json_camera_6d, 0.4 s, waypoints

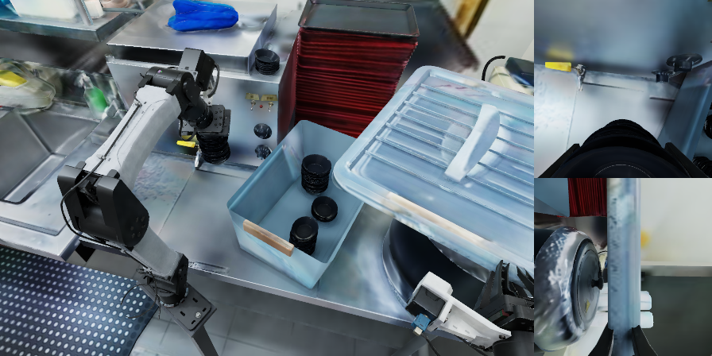R 297 111 383, 29 -71 65, 0 -67 -74, 15. L -140 -122 789, 12 18 98, 99 4 -13, 74. Camera 784, 0 -67 -74
{"right": {"position": [0.297, 0.111, 0.383], "rotation": [-0.958, -0.210, 0.194, -0.002, -0.675, -0.738], "gripper": 0.015}, "left": {"position": [-0.140, -0.122, 0.789], "rotation": [0.061, -0.983, 0.174, 0.991, 0.039, -0.128], "gripper": 0.074}}

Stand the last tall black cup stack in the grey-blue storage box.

{"right": {"position": [0.297, 0.111, 0.383], "rotation": [-0.958, -0.211, 0.192, 0.000, -0.675, -0.738], "gripper": 0.000}, "left": {"position": [-0.014, -0.107, 0.717], "rotation": [0.113, -0.984, 0.137, 0.965, 0.076, -0.250], "gripper": 0.033}}
